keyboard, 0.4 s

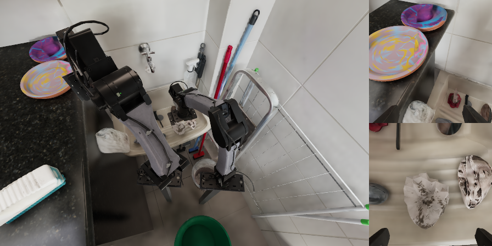R 1 779 477, -8 99 14, 93 3 36, 92. L -260 347 356, -61 49 62, 72 0 70, 69. Camera 1055, 2 86 51, 100 -2 0

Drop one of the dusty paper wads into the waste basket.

L> d6 f1 w11 e3
